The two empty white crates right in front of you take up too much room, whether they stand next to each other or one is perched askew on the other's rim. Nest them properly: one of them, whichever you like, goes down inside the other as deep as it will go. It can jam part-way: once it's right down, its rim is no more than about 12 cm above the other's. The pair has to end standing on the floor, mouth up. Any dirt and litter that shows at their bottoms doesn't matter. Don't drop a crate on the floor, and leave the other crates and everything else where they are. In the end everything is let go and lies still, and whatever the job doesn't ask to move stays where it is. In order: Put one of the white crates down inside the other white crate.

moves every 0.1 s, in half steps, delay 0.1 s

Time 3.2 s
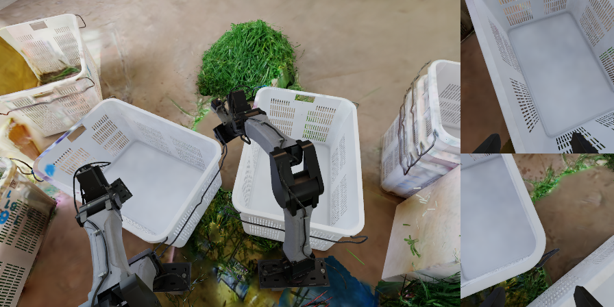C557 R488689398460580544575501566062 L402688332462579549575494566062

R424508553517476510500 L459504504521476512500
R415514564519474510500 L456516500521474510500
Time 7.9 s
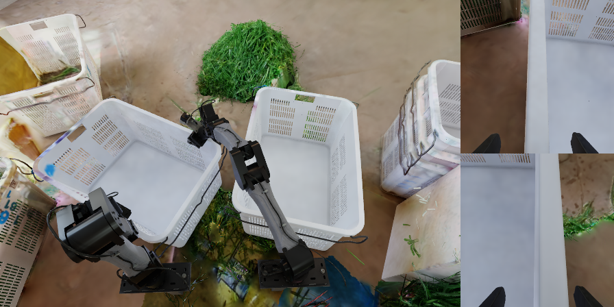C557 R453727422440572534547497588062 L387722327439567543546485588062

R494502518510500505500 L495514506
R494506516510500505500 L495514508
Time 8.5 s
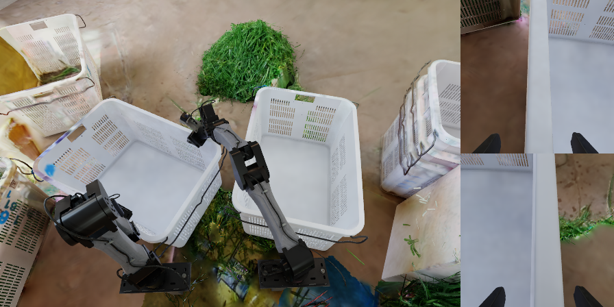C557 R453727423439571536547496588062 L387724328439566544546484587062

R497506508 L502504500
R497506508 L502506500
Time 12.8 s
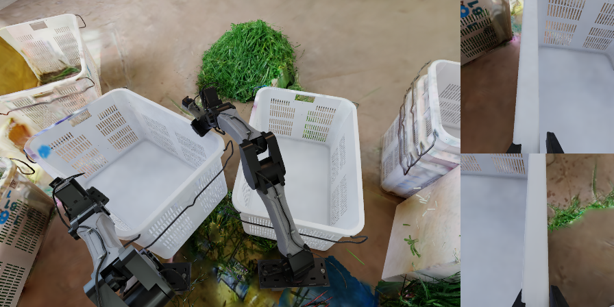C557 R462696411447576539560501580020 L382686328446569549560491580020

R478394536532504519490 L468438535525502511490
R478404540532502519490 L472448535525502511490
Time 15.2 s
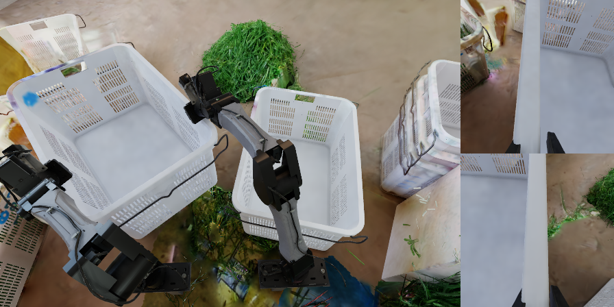C557 R464661405455565561578496563020 L366655343458556571577480561021

R526340438517538510490 L464406539493540513490
R523366456517530508490 L482436522493530513490
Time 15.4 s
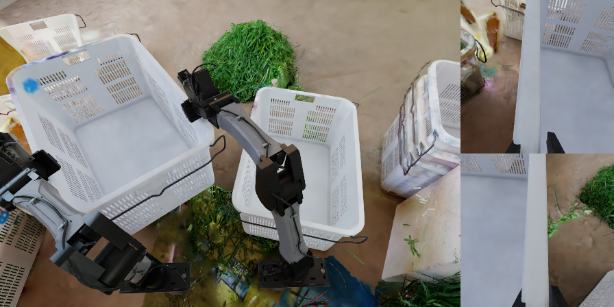C557 R465654400460565565583497555020 L362647347464556575582481554021

R535362451518530506490 L500436522493530511490
R546356444516532506490 L509432525493532511490
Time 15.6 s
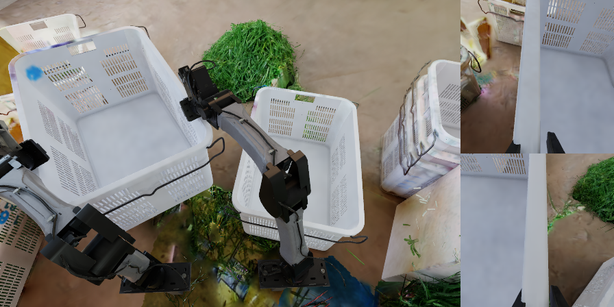C557 R468648396463564567586496551020 L362641349468555577585481549021

R567350430512536505490 L525422535491538511490
R559370452516530504490 L527448527493530509490
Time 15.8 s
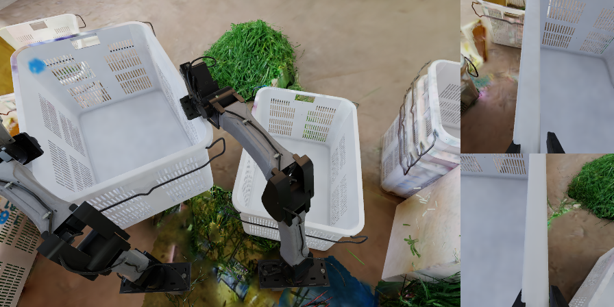C557 R470642391467565568589498545020 L362634351473556578588482544021

R574368447516532504490 L547450533495532510490
R577382452516530504490 L555462534495530510490
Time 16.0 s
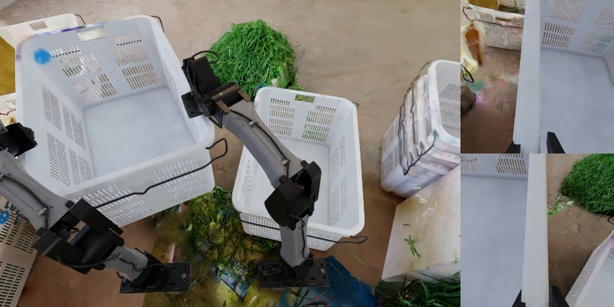C557 R475635387471565570591497540020 L365628353477556580590481540021

R583394456514530503490 L561466536495530510490
R587402459514528503490 L569474533495530510490
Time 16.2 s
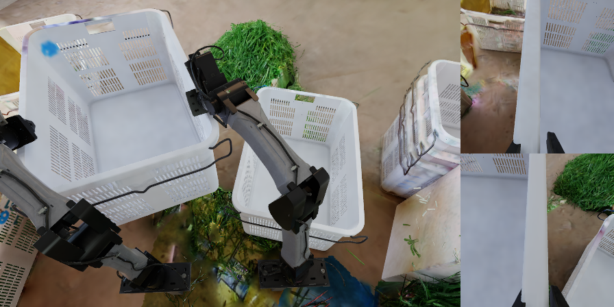C557 R481629384475565572593496535020 L369623355480556580592483535021

R565418470514522503490 L556488526495526508490
R567426475516522504490 L558490526497524508490
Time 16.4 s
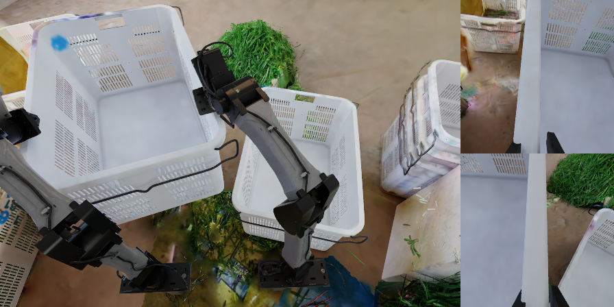C557 R487625381479566572595496531020 L374620357484556581593482531021

R570430479516520506490 L563492529497524510490
R578430480518520504490 L571486531499524510490
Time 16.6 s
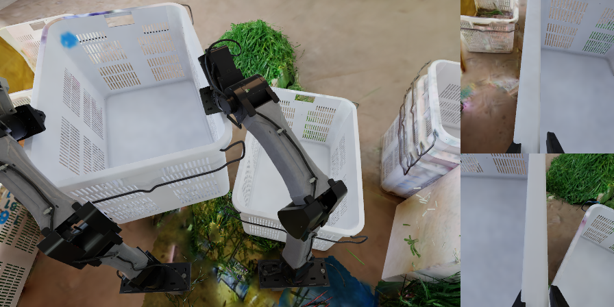C557 R491623378482566573596496528020 L378620359487557581594481528021

R566436485518518504490 L558486522499520512490
R572436485520516504490 L564484519501518514490
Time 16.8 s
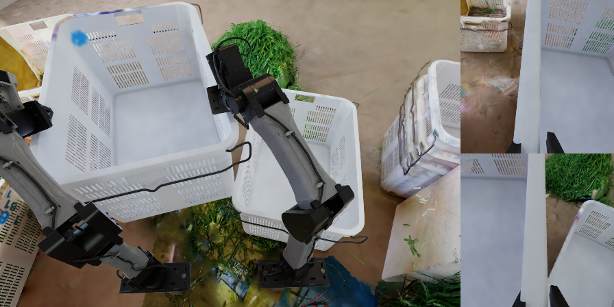C557 R498621376485566573597496523020 L383619362491557582595480524021

R572440487520514502490 L571482515503518514490
R577444490520512500490 L577478512502516516490
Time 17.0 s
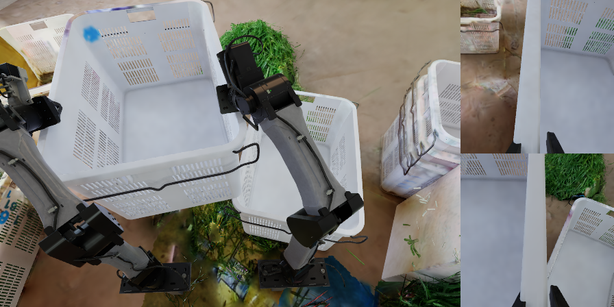C557 R504619374487566574598497520020 L389617364495557582596480520021

R561450496518510500490 L560482506502514516490
R562452498518508498490 L562484504502512518490
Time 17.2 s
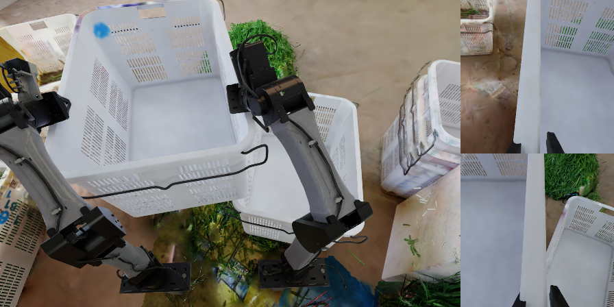C557 R510616372489565575599498516020 L395616366498556583596479517021

R566456501519508496490 L564486505502512518490
R576460504519508496490 L574486508502512518490
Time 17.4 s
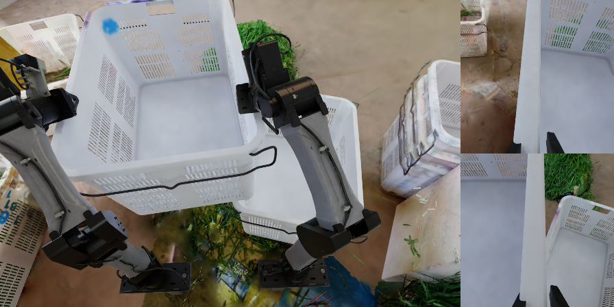C557 R515615371490565576599498514020 L400614367499555583597479515021

R560462506519506494490 L558492506502510518490
R562462504519506492490 L560494506502510518490
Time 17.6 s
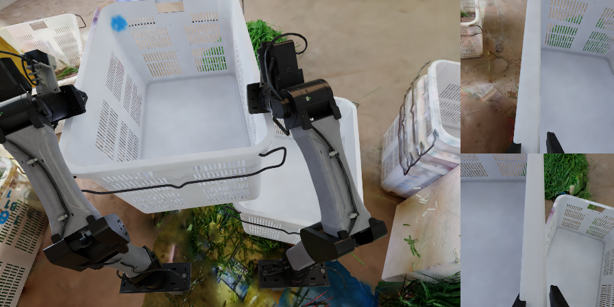C557 R522614369492564576599499511020 L407613369502555583597479512021

R565462509519506490490 L560494506504510519490
R575464514519506490490 L567494509504510519490
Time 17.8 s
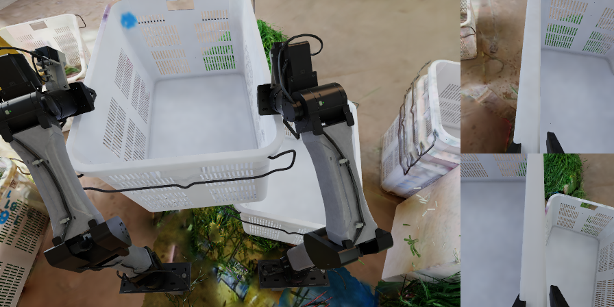C557 R528612367494564577600499509020 L412612369504555584597479509021

R556466518519504490490 L552498507504508517490
R560464520519504488490 L553494509506508517490
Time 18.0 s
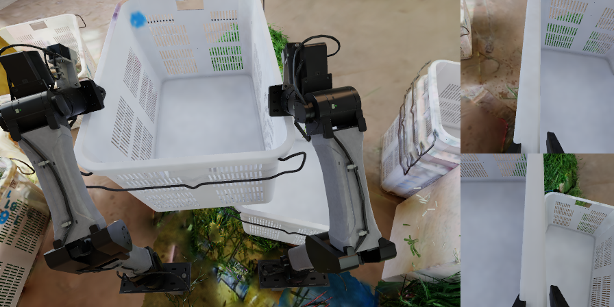C557 R534612365496565576600499506020 L419611370506555583598479507021

R566464523520504486490 L557492510508508517490
R580462526522504484490 L567488513508506517490
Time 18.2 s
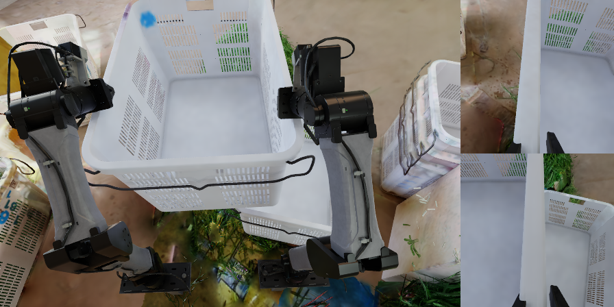C557 R539612363498565576600499504020 L424611371508556583598479505021

R561462528522502486490 L549488511510506517490
R565460529522502484490 L551484513513506515490
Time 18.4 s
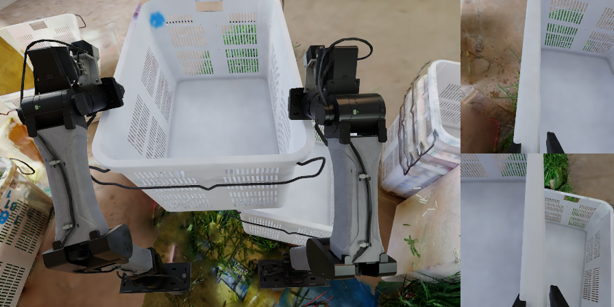C557 R546612361500566576600499501020 L431611372510556582598479502021

R571460531522500482490 L555482514513504515490
R585462535522500480490 L567480517514504516490
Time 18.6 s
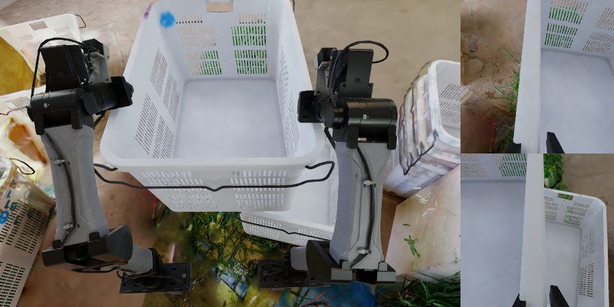C557 R550612359502566575600499499020 L436611373512557581598479500021

R569460537522500480490 L547480515514502516490
R569462535520500480490 L549478517515502514490
